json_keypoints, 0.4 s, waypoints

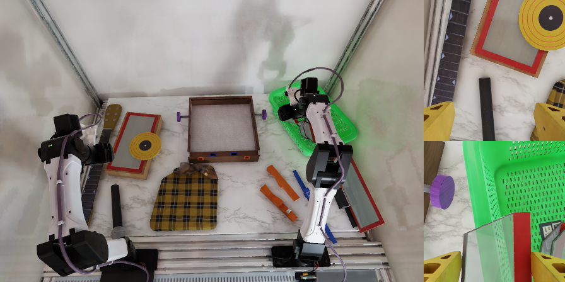R 551 -333 135, 48 10 -87, 22 -97 1, 55. L 296 389 251, 40 8 -91, 18 -98 -1, 60. Camera -104 1 986, 52 0 -85, -2 -100 -1
{"right": {"points": [493.0, -345.0, 239.1, 542.4, -296.9, 134.0, 559.1, -369.8, 135.1]}, "left": {"points": [247.2, 379.9, 360.3, 302.7, 350.1, 250.6, 288.4, 428.6, 251.1]}}

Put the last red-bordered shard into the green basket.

{"right": {"points": [481.2, -400.9, 261.1, 546.5, -360.1, 163.7, 557.3, -422.8, 165.5]}, "left": {"points": [247.3, 379.9, 360.3, 302.7, 349.8, 250.6, 288.4, 428.8, 251.1]}}
